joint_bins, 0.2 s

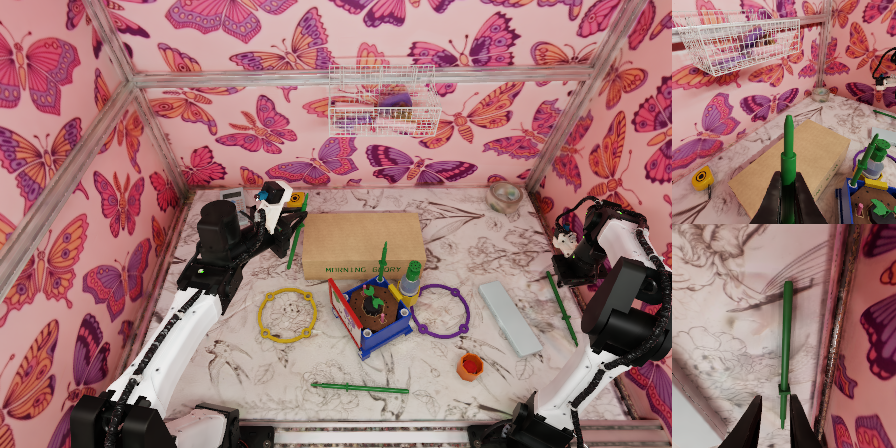R joints -29 110 87 -62 4 -27, 330 -494 84, 5 -11 -99, -3 -99 10, 22. L joints -10 69 55 3 35 11, 364 141 317, 69 -70 -16, -72 -69 -6, 9. Camera -128 62 880, 64 1 -77, 0 -100 -1

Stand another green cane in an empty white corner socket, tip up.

121 140 142 124 126 126 63 103 130 123 165 125 106 0
